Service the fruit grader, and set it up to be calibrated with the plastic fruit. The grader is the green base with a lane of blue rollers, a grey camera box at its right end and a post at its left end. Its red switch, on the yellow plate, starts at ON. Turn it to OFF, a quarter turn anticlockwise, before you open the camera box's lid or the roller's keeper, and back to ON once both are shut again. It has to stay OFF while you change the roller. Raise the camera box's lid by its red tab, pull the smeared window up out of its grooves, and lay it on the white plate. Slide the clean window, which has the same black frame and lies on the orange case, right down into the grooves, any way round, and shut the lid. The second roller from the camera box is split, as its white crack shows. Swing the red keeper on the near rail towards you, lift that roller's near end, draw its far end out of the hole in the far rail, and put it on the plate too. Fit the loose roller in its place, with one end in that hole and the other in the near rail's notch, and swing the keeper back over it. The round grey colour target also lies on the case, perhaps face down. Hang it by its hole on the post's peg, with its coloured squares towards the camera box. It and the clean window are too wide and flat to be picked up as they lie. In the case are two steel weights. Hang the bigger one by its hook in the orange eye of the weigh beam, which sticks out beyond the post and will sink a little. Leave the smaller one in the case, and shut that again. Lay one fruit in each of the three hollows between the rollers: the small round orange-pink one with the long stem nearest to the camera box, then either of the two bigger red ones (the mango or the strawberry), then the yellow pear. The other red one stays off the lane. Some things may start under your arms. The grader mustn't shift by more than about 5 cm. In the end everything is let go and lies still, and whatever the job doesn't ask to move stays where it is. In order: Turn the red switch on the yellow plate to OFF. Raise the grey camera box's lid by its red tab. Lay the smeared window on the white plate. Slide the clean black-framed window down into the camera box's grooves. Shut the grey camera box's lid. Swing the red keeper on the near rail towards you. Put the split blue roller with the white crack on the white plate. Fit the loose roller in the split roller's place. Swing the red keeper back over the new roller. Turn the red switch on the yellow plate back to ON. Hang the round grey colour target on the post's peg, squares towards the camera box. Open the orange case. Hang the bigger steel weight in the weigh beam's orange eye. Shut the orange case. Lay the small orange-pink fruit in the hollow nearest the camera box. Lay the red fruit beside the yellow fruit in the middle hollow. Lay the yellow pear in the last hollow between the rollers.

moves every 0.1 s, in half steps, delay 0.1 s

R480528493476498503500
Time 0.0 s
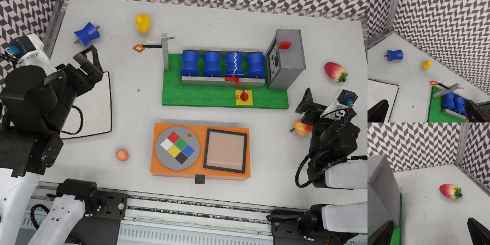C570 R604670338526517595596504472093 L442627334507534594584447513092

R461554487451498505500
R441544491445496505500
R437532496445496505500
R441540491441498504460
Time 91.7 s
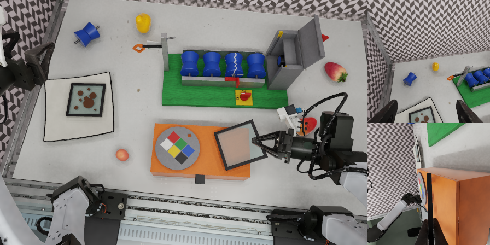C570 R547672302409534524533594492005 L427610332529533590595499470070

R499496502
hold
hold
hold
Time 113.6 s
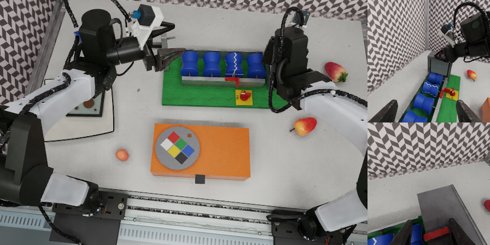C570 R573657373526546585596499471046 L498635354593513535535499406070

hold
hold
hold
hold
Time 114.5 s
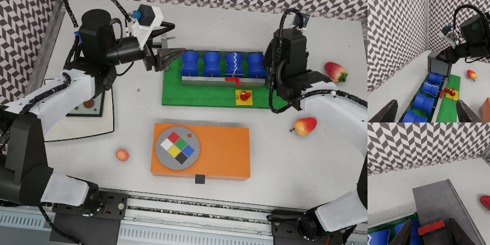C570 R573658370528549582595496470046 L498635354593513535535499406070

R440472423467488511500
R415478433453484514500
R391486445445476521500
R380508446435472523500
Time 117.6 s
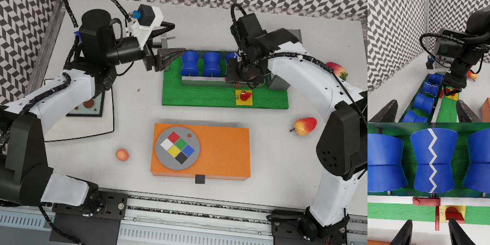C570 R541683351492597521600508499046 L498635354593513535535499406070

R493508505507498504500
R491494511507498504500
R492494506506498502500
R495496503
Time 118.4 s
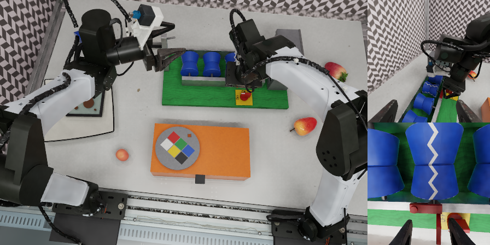C570 R540685351491597523599510496046 L498635354593513535535499406070

R468498488494568516500
R471498493493576517500
R470498495493578520500
R467498501493578520500
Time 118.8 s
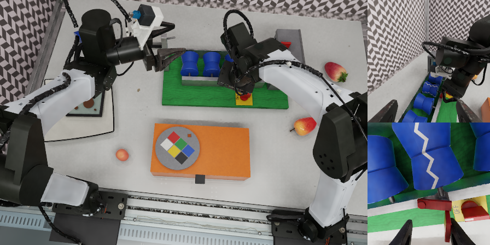C570 R536685349492597523593515468046 L498635354593513535535499406070

R468498506493576520500
R468500512493566517500
R469504518495556514500
R477506517498540511500
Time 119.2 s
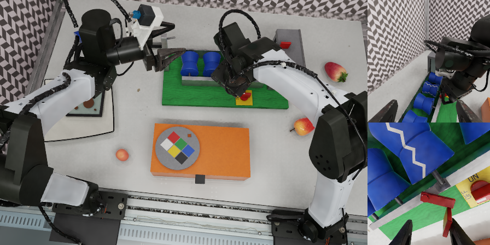C570 R533684348492597522577520439046 L498635354593513535535499406070

R483506517501526508500
R488506516502516504500
R490506515503510503500
R490506515502506501500
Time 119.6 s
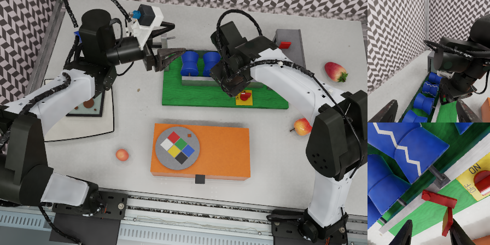C570 R532684348492597522568521430046 L498635354593513535535499406070

R490506515
R504500501500504500500
R519492490498504499500
R522468493503502500500
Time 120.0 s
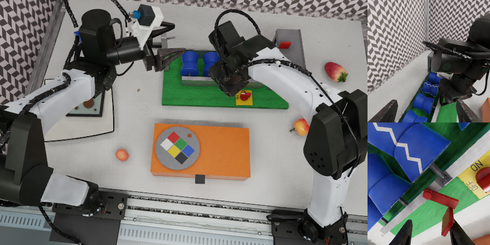C570 R531684348492597521567521429046 L498635354593513535535499406070

R517444493504502501500
R515444495
R515446495
R517456493
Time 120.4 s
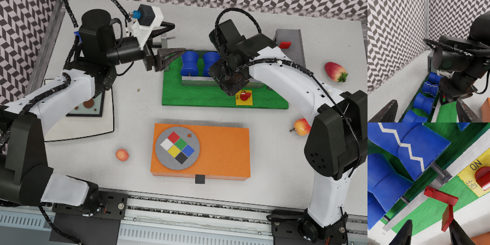C570 R531683348492597521567521429046 L498635354593513535535499406070

R517462493
R517464493
R515470495
R514486493
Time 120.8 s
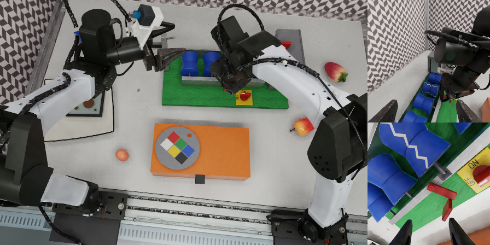C570 R531678349490597524566524429046 L498635354593513535535499406070

R509502492
R507512492495500496500
R505510494
R503510497
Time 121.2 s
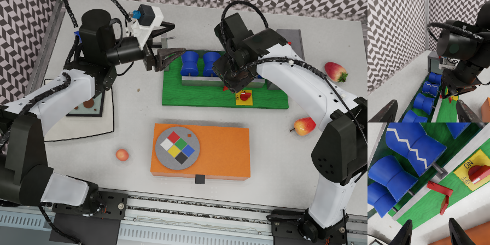C570 R532676348491597524566524429046 L498635354593513535535499406070

R503510497
R501510498
R501510498
R501508498
R501508498
R501508498
R501508498
R500506500
R500504500
hold
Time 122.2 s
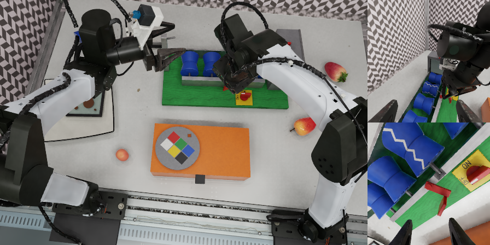C570 R533677348491597523566523428046 L498635354593513535535499406070

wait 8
R509492524512478486500
R519480546524458473500
R521472564534444464500
R519462578543440463500
R517462584546438463514
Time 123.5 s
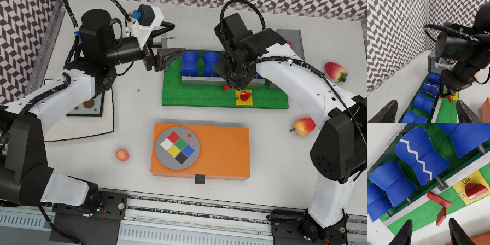C570 R536676352498596529580519443046 L498635354593513535535499406070

R517466587547438464514
R520476584546438463508
R519484578544438462500
R520488568540446466500
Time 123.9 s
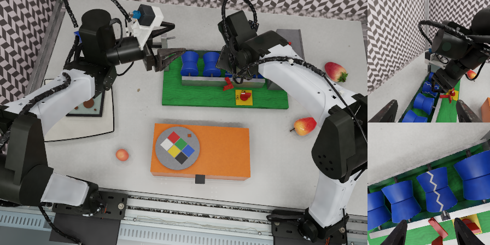C570 R539676362503589545596511473059 L498635354593513535535499406070

R520492560536452471500
R509480548530468484500
R498462538525480493500
R489450533523488501500
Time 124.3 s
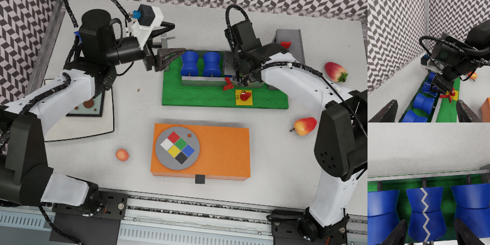C570 R544682367505585553600498495059 L498635354593513535535499406070

R487452524519494503500
R489456519517496505500
R491458516514498505500
R491462513513500506500
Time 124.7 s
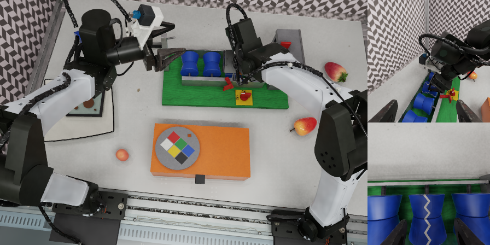C570 R543680369504583556600497498059 L498635354593513535535499406070

R493466508509500505500
R495476506507500504500
R497490503
hold
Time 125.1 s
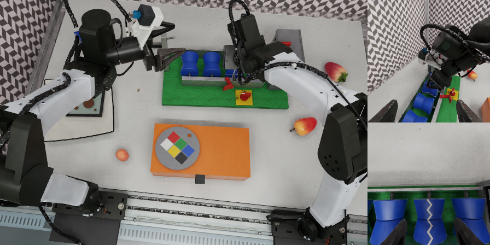C570 R542676371502580560600499498059 L498635354593513535535499406070

R498504499
R500506497
R501504498
R501506498
R501504498
R500504497
R501504498
R501504498
R501504498
R500504497
R500504497
R501504498
hold
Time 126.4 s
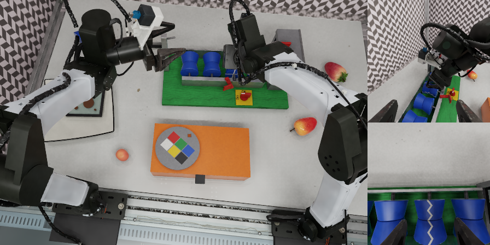C570 R542675371502579561600499498059 L498635354593513535535499406070

hold
R497512503
R495522506500500503500
R495536506
R495550506
R495560506
R495566506
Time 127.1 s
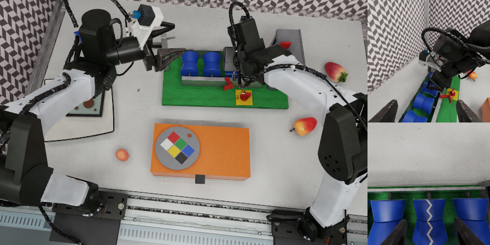C570 R542678371502579561600499498059 L498635354593513535535499406070

R495566506497500500500
R493560508
R493552508
R495552503497500500500
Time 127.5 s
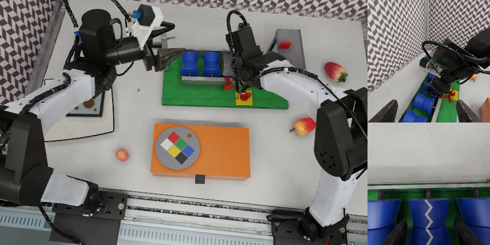C570 R543685371502580560600499498059 L498635354593513535535499406070

R496542502
R496534505
R497528503
R497526503
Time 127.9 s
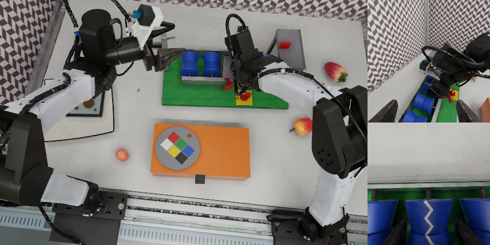C570 R543688371502580560600499498059 L498635354593513535535499406070

R497526503
R499526502
R497524500
R497514500
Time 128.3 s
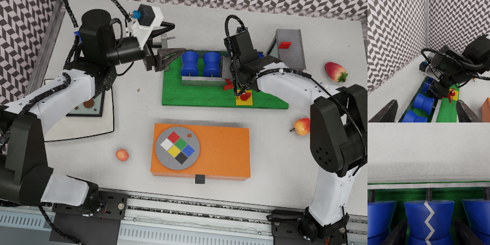C570 R542690371502580560600499498059 L498635354593513535535499406070

R497504500499500502460
R499502502499500502460
R498502499499500502460
R498502499499500502460
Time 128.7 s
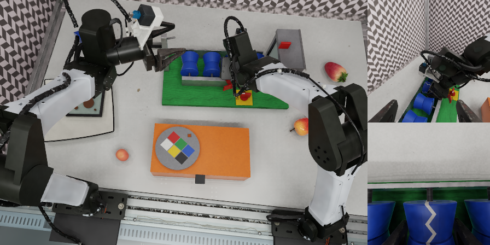C570 R542691371502580560600498498057 L498635354593513535535499406070

R498502499499500502460
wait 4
R501502493492498501490
R503504487482498500490
R503502487477498499490
R505500486473498498490
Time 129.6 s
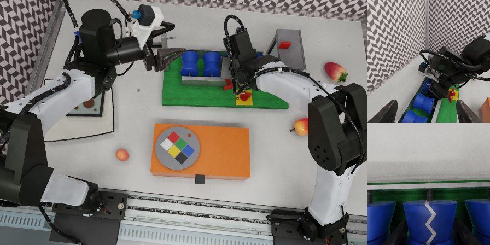C570 R542691371502582558600499498057 L498635354593513535535499406070

R505498483473498498490
R504498480473498498490
R506496478473498498490
R504496477473498498490
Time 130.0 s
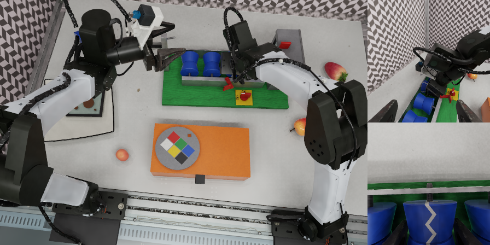C570 R542690372502587550600499497057 L498635354593513535535499406070

R504494477473496498490
R505494476471496496490
R505492476471496496490
R505492476471496496490
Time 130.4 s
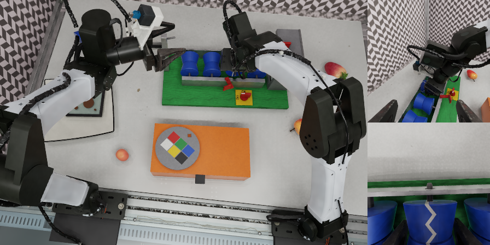C570 R542689372502591541600499497057 L498635354593513535535499406070

R505492473472498499490
R507492471472498499490
R507490471470496498490
R506490468470496498490
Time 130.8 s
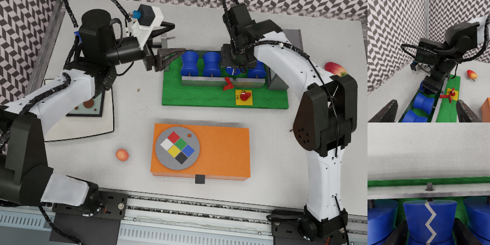C570 R542688372502595532600499497057 L498635354593513535535499406070

R504488477474496499490
R503484484479496500490
R503486481483496498490
R504486480489496498490
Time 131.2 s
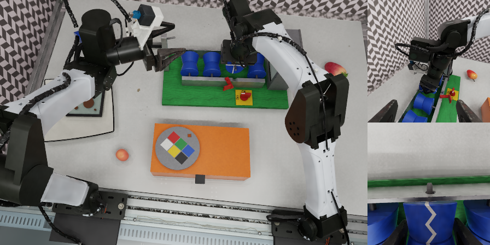C570 R542688372502597524600499497057 L498635354593513535535499406070

R500484473491496498490
R496480468493496499490
R499476462493496499490
R503474457493496499490
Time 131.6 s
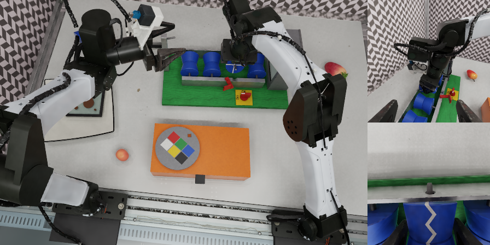C570 R542688372502597523600499497057 L498635354593513535535499406070

R504470450491496498490
R505466446490496496490
R504468447490496496490
R504468450490496496490
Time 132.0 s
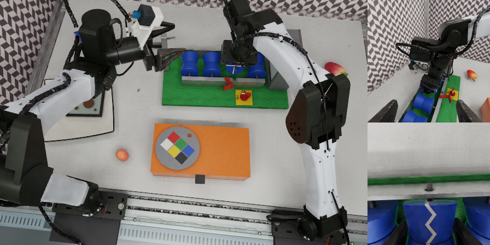C570 R542688371501597524600500497057 L498635354593513535535499406070

R504470456490496496490
R503472457490496496490
R504472459490494496490
R503472457490494496490
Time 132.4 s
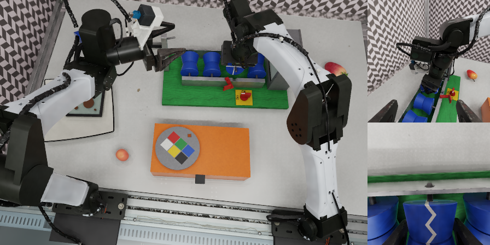C570 R542687370501597523600500497057 L498635354593513535535499406070

R503474463491496498490
R503472481
R505476486
R501482498
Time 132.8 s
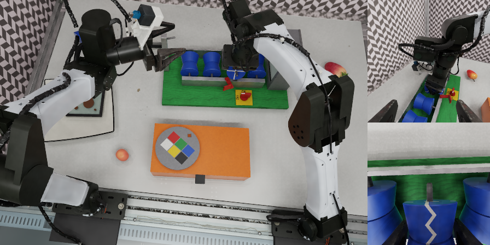C570 R542686364502598517600498498057 L498635354593513535535499406070

R502488513507500501490
R503496518507500501490
R501498517506500500490
R500498516506500500490
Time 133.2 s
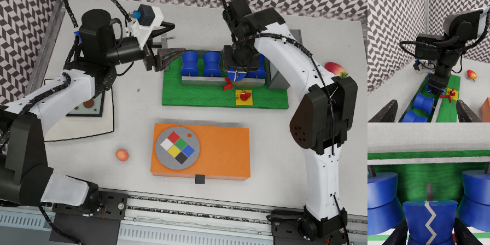C570 R542684363502599516600498499057 L498635354593513535535499406070

R500498516506500500490
R500498516
R498498514
R499500510
R500504506
